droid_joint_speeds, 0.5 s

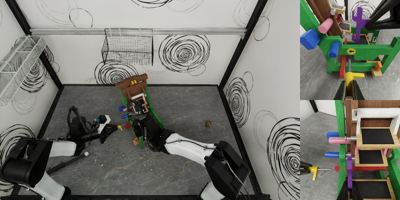R joints 46 91 54 4 16 9, 345 -5 170, 76 40 -51, 47 -88 1, 5. L joints -11 94 28 40 48 20, 334 118 117, 46 -85 -26, -88 -48 -1, 13. Camera -125 -53 897, 64 -1 -77, -1 -100 1

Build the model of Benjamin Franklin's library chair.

[-0.03, 0.10, 0.20, -0.21, -0.06, 0.01, 1.00, 0.00, 0.00, 0.00, 0.00, 0.00, 0.00, 1.00]
